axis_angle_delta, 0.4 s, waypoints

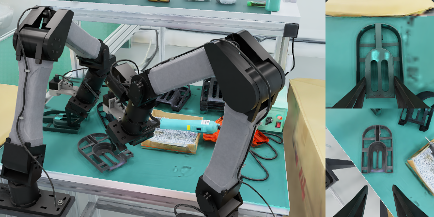R 169 36 84, 28 35 -89, 79 -61 0, 55. L 353 262 26, -1 48 -88, 100 1 0, 58. Camera -602 -235 664, 84 19 -50, 22 -98 0

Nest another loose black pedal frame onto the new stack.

right position: 0.1 0.1 0.0; rotation: -0.43 0.31 -0.85 0.5; gripper: 5.5
left position: -0.8 -1.2 6.0; rotation: 0.04 -0.22 -0.97 21.3; gripper: 4.5
